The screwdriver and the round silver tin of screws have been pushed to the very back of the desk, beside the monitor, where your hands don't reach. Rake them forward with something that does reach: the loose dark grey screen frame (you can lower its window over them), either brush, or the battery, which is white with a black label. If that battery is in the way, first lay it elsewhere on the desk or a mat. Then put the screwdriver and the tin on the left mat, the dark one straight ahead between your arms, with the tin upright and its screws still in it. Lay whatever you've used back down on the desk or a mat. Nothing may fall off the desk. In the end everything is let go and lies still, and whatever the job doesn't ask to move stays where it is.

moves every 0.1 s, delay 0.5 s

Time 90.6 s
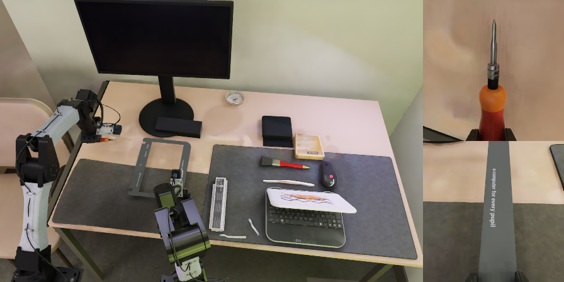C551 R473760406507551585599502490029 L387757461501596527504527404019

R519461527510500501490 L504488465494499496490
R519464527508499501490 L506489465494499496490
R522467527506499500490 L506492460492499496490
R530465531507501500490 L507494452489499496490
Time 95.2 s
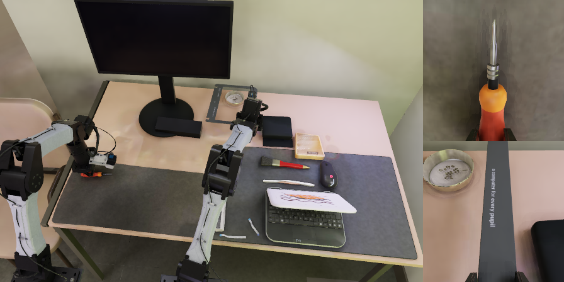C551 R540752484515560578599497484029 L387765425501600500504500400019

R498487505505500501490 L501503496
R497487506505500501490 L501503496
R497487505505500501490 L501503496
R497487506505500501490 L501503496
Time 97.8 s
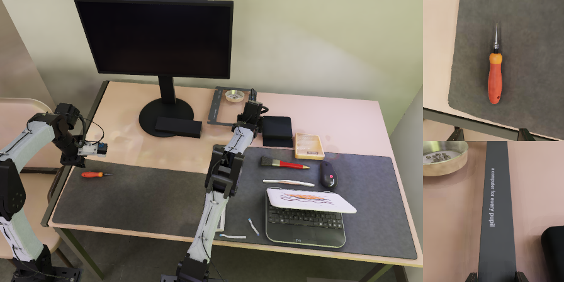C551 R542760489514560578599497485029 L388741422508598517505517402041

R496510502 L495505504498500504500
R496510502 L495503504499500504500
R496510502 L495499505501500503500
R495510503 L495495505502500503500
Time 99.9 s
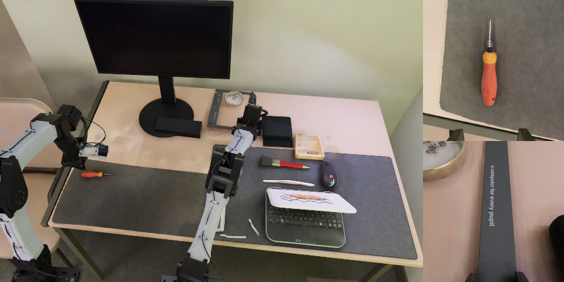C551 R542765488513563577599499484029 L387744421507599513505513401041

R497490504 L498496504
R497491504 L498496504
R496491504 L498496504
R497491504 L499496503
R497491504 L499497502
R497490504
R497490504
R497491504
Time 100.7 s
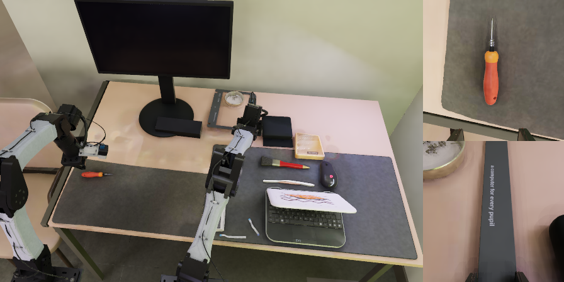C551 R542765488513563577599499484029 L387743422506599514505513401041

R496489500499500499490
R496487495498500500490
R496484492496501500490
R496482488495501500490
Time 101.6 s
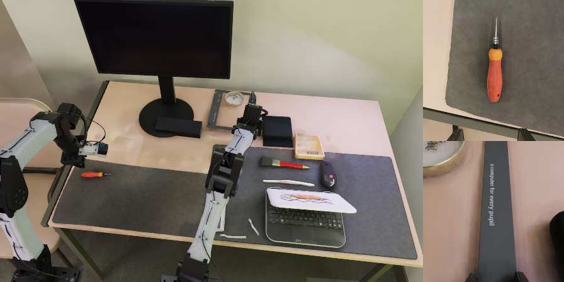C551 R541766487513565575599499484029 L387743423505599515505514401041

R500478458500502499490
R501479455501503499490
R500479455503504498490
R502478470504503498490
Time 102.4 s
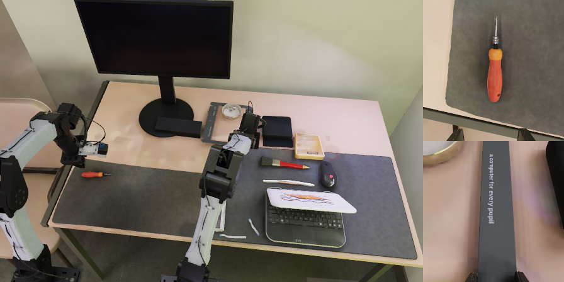C551 R536765465512574567599499484029 L387743423505599515504514401041

R502479472507503497490
R502477477506503497490
R502480481508503497490
R503484483510503497490
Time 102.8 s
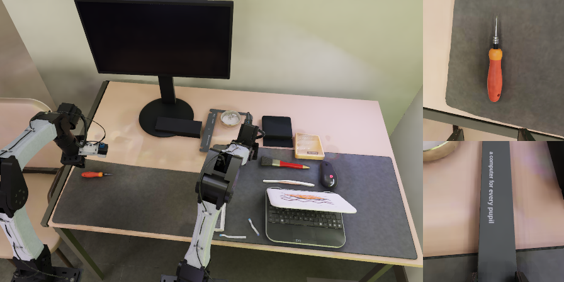C551 R534766454513574566598499482029 L387743423505599515504514401041

R504483486509502497490
R503487485507502498490
R502490487507501497490
R502493486506501497490
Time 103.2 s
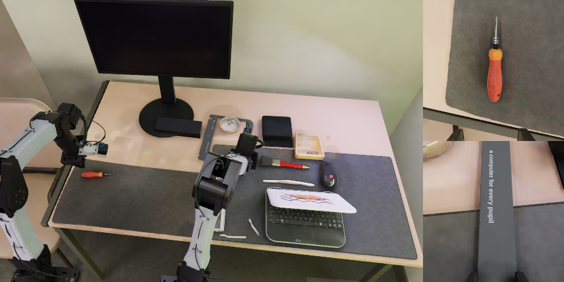C551 R533767445514573567598499480029 L387743423505599515504514401041

R502495487504501498490
R501498487502501498490
R501500486502501498490
R501502485
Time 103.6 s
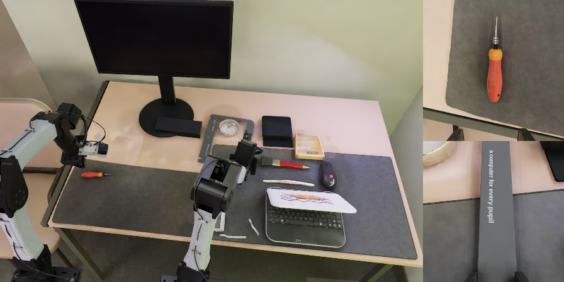C551 R533767442517567572598499478029 L387743423505599515504514401041

R500505483501501498490
R501506484
R501506485
R501507486497500499490
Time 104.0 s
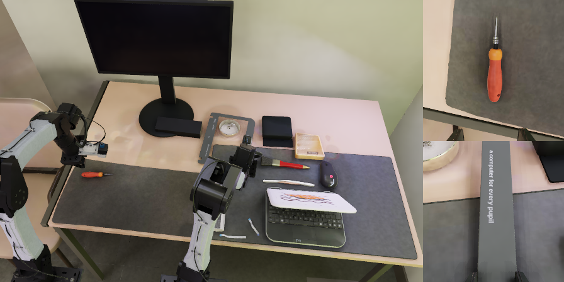C551 R533766440518562576597499478029 L387743423505599515504514401041

R501507486497500499490
R501507486497500499490
R501507486496500499490
R501507486496501499490
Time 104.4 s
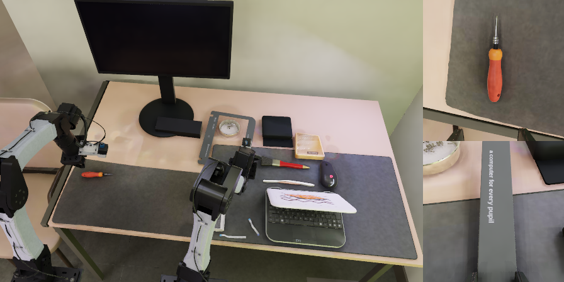C551 R533766439519559579597499477029 L387743423505599515504514401041

R501507487496501499490
R501507487496501499490
R501507487496501499490
R501507487496500499490
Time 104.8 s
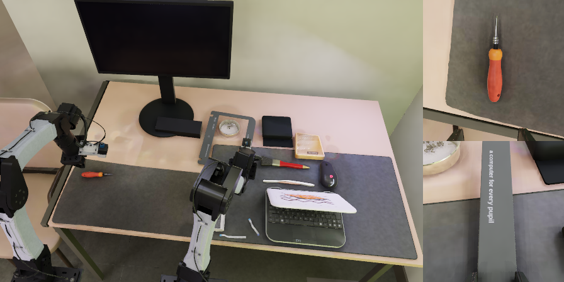C551 R533766439519558579597499477029 L387743423505599515504514401041

R501506487496501499490
R501505489
R501505490
R501505490
R501505490
R501505490
R502505490
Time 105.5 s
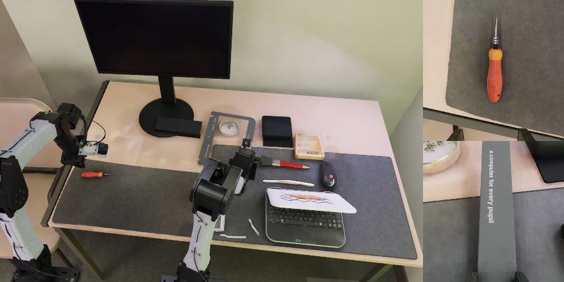C551 R533766439519558579597499477029 L387743423505599515504514401041

R502505491
R502505493
R502505493
R502505493
R502505493
R502505493
R502505493
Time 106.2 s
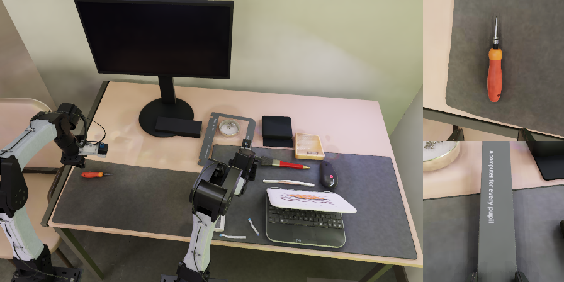C551 R533766438519559579597499477029 L387743423505599515504514401041

R502505494
R502505495
R502505495
R502504495
R502505495
R502504495
R502504495
R502504495
R502504495
R502504495
R500491508499500498490
R499477522500499498490
R501469535499499498490
R504461545500500498490
R505467547501500498490
R504479542501500498490
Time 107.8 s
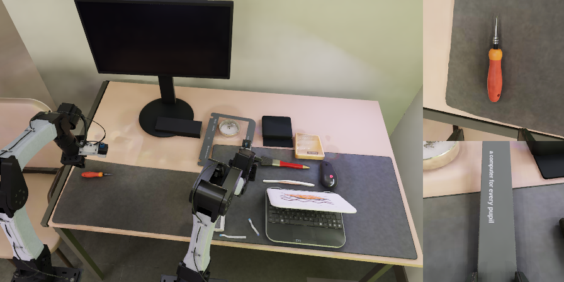C551 R533766437519559578597499477029 L387743423505599515504514401041

R501489531502500499490
R499488526504499499490
R497490520504499500490
R496492517504499500490
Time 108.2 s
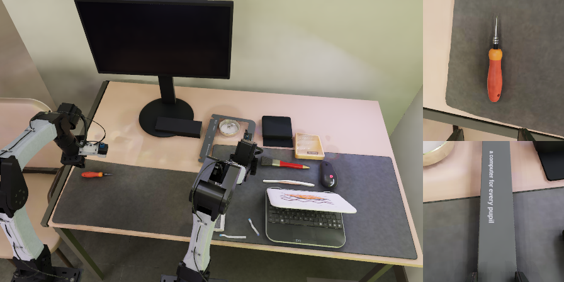C551 R534765441518569570597498477029 L387743423505599515504514401041

R496494514503500500490
R497495511
R497497509502500500490
R498499507
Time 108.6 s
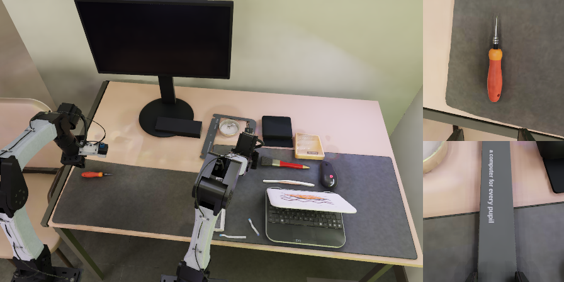C551 R535767446518573566597497477029 L387743423505599515504514401041

R498501505501500501490
R498501505
R498501505
R498501505
R498501505
R498501505
R498501506
R498500505
R499499505
R499499505
R498499505
R498499505
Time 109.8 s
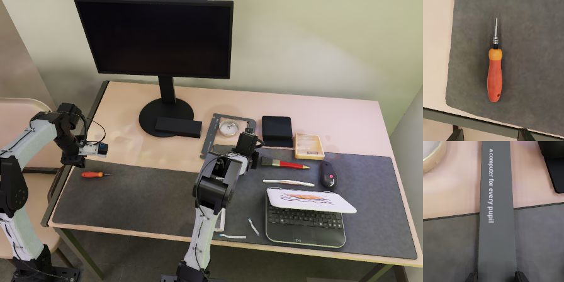C551 R535767446517573566597498477029 L387743423505599515504514401041

R498499505
R499499505
R499499503501500500514
R500500500500500500513
R500494500501500500511
R498488501502499500500
R499476504505499499500
R499463507507499498500
R499451510509499497500
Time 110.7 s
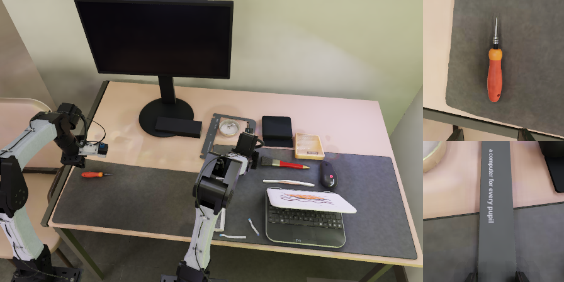C551 R535767446518573566597497476036 L387743423505599515504514401041

R500438514512500496500
R498433530513500497500
R498435531513500497500
R495434543513500498500
R492441546510501500500
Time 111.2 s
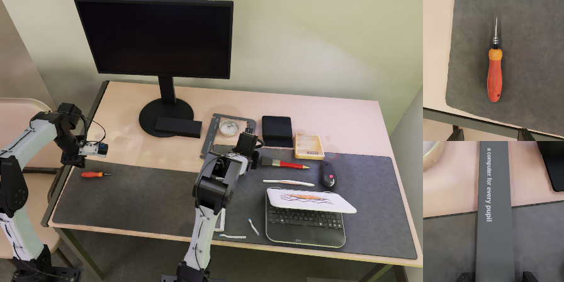C551 R535767445518574565597497477041 L387743423505599515504514401041

R493447543510501500500
R491459544508502501500
R490469543504503503500
R490470545504503503500
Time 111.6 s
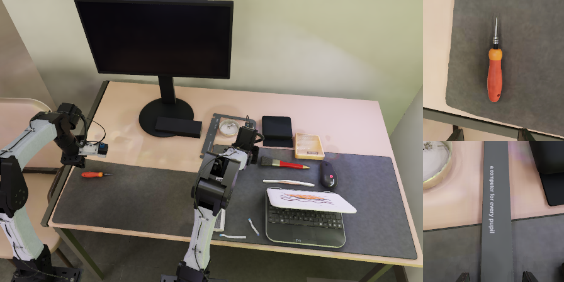C551 R535761448518574565597496477041 L387743423505599515504514401041

R490467542506503503500
R493466532508502502500
R495467528508503502500
R495469526507502502500
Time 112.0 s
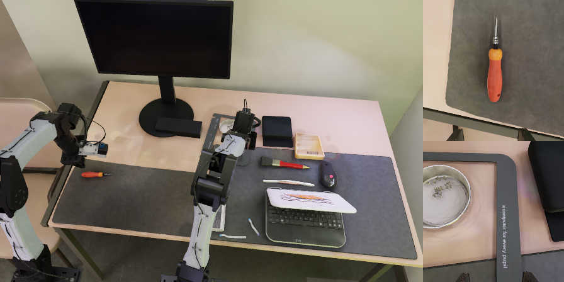C551 R533754459518574565597496478041 L387743423505599515504514401041

R493471527507502502500
R492471525507502502500
R492471521507502502500
R494473516508502501500
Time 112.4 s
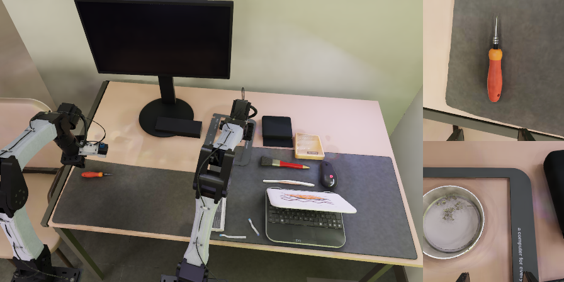C551 R530753467517577561597497477041 L387743423505599515504514401041

R495476512508501501500
R495480510507501501500
R495482509506501501500
R495483508506501501500
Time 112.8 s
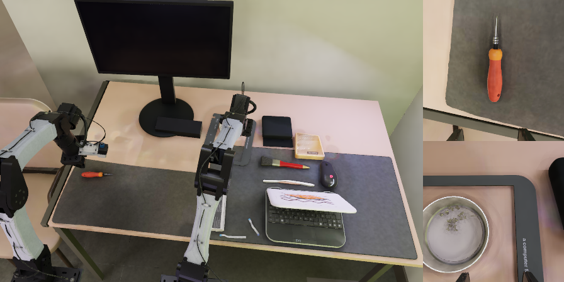C551 R530753471516579559597498476041 L387743423505599515504514401041

R495483508506501501500
R495483508506501501500
R494483508506501501500
R494482508506501501500
R494485506504501502500
R496485505504501501500
R496484506504501501500
R496484506504501501500
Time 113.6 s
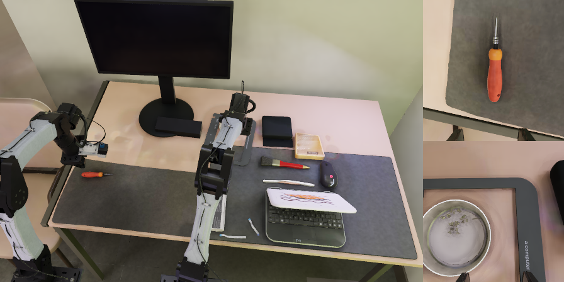C551 R530753472516579559597498476041 L387743423505599515504514401041

R496484506505500501500
R496484506505500501500
R496484506505500501500
R496484506504500501500
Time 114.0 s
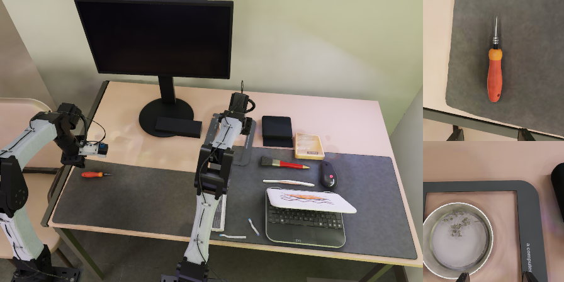C551 R529752473516579560597499475041 L387743423505599515504514401041

R496484506504500501500
R496484506505500501500
R497483507505500501500
R496484506505500501500
R498490513506500500491
R500496520507500500491
R501506523506501501500
R501509523505501501500
R501502522506501500500
R501493520507501500500
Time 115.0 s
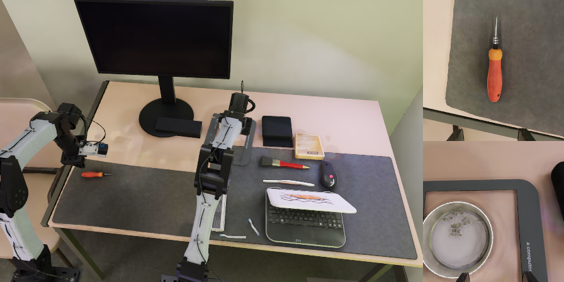C551 R529752473516578560597499475039 L387743423505599515504514401041

R500487518508501500500
R499486517508500500500
R499485515507500500500
R498487513506500500500
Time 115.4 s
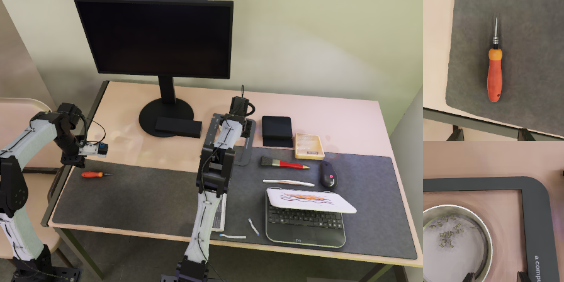C551 R530762476516579559597499475033 L387743423505599515504514401041

R498488513506500500500
R498490512506500500500
R498492511505500500500
R498493510505500501500
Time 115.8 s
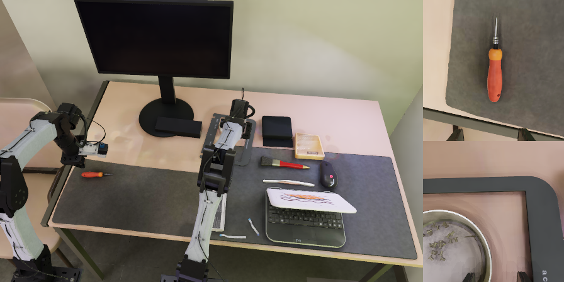C551 R531765478516579559597499475033 L387743423505599515504514401041

R497491509504500501500
R497491508504500501500
R497489508504500501500
R497489508504500501500
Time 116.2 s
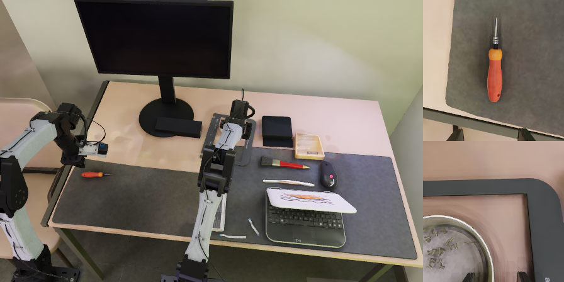C551 R531767479517578560597499475033 L387743423505599515504514401041

R497489508504500501500
R497489508504500501500
R497489508504500501500
R497489508504500501500
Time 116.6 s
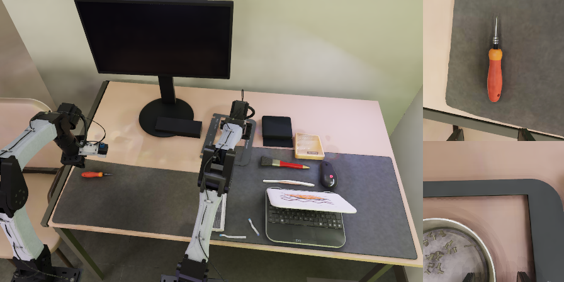C551 R531767479517578561597499475033 L387743423505599515504514401041

R497490507504500501500
R498490506503500500500
R499492503
R499493502
R499495501
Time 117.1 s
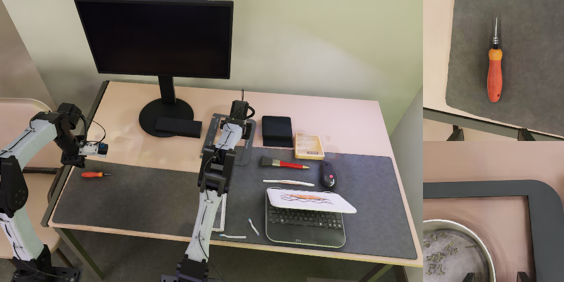C551 R531767480517578561597499474033 L387743423505599515504514401041

R499495501
R499495501
R499495501
R499495501
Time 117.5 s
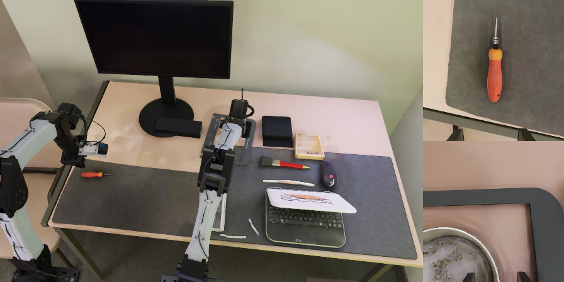C551 R531766481517576562597500474033 L387743423505599515504514401041

R499495501
R499495501
R500495501
R500495501
R500495501
R500495501501500500467
R500495501501500500467
R500495501501500500490
R500497500
R500497500
R500497500
R500491500501499500496
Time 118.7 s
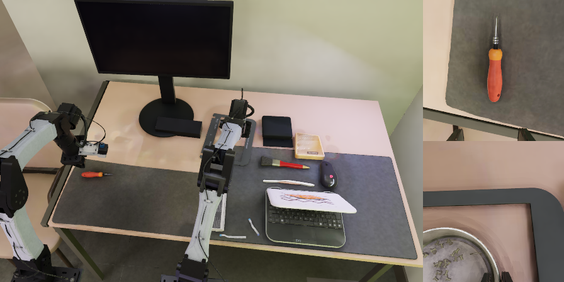C551 R530766481517576563597500474007 L387743423505599515504514401041

R500485501502499499496
R498461499506500498496
R496438497510500497496
R487439484510500497496
R480443474509500498496
R476458465505500499496
R484474474
R485485473
R484489468501502499496
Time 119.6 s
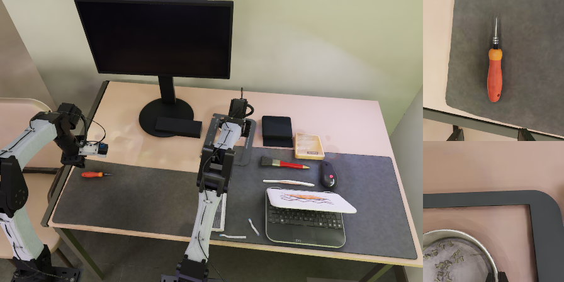C551 R530762480517574565597501474004 L387743423505599515504514401041

R480487460500503499496
R484480471502502499496
R484477472503502499496
R484481468503503499496
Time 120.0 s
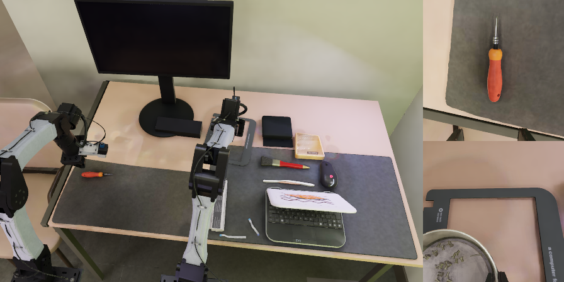C551 R522752473516571569597501476004 L387743423505599515504514401041

R480486461501503499496
R485486471502503499496
R485485471502503499496
R485487467502503500496
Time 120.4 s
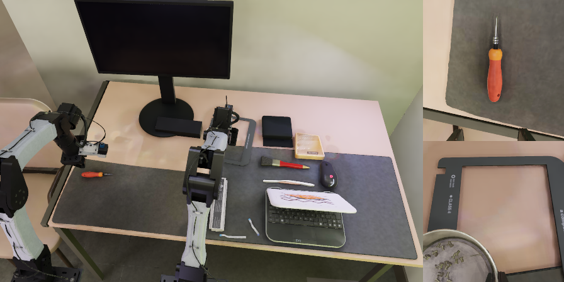C551 R515754463516573567597500477004 L387743423505599515504514401041

R481489460501503500496
R485487470502503500496
R487489472502503499496
R488492470502503499496
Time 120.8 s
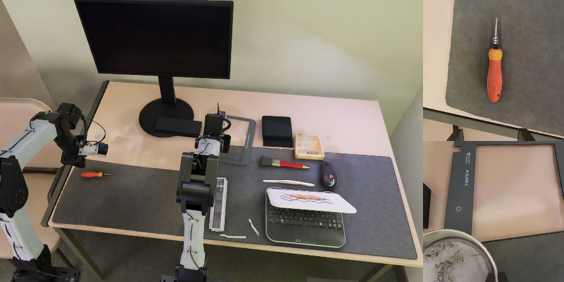C551 R508753453516573566597500477004 L387743423505599515504514401041

R486496465500503499496
R485495465501503499496
R485494465501503499496
R486496464501504499496
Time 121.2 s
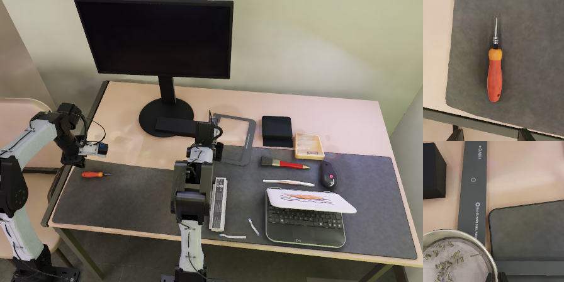C551 R501752444515574565597500477004 L387743423505599515504514401041

R486496464500504500496
R487498463500504500496
R487499463500504499496
R488500462499504499496
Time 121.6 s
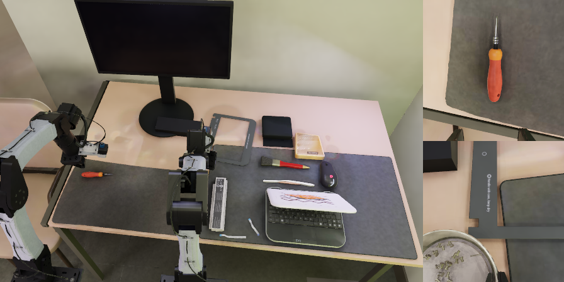C551 R494754434515575564597500477004 L387743423505599515504514401041

R488501462499504499496
R489501463500504499496
R490511465500504499497
R494518469500505499497
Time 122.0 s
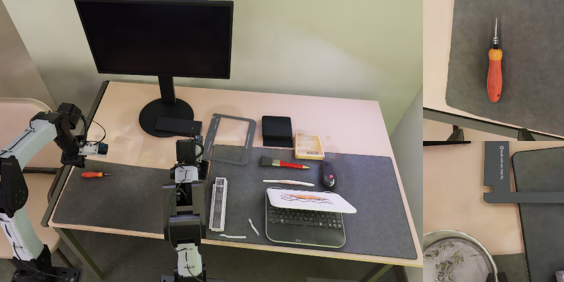C551 R487754424515576563597499478004 L387743423505599515504514401041

R497522473500505499497
R502513482501505499497
R505511489501505499497
R507512494502504498497
